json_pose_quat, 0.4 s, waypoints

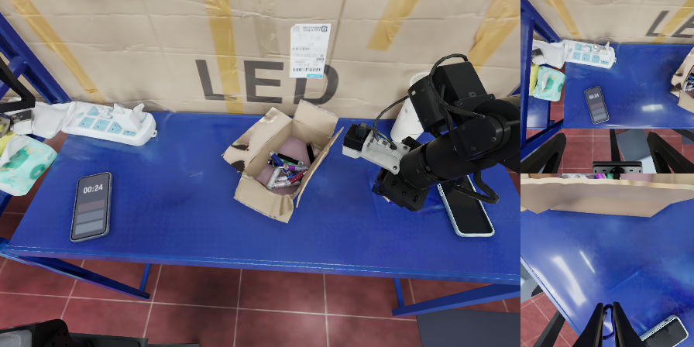R 298 -191 114, 23 21 -95, 86 -50 10, 13. L 281 354 322, 49 -1 -87, 0 -100 1, 92. Camera 49 -2 548, 52 5 -85, 6 -100 -3
{"right": {"position": [0.298, -0.191, 0.114], "rotation": [0.035, -0.851, -0.500, -0.155], "gripper": 0.013}, "left": {"position": [0.281, 0.354, 0.322], "rotation": [0.006, 0.967, 0.001, 0.254], "gripper": 0.092}}

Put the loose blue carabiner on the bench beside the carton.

{"right": {"position": [0.299, -0.197, 0.054], "rotation": [0.039, -0.853, -0.505, -0.124], "gripper": 0.000}}
